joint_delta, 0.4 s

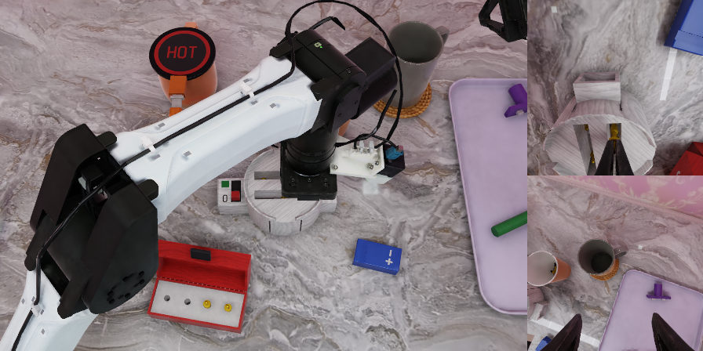R joints 2 101 105 -61 -10 -17, 438 -270 260, 52 18 -84, 33 -94 1, 64. L joints -48 135 122 -78 0 43, 302 -37 78, 0 1 -100, -100 2 0, 3. Camera -5 1 723, 45 2 -89, 1 -100 -2

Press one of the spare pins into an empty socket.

R500500500500500500501 L501497471525500499497
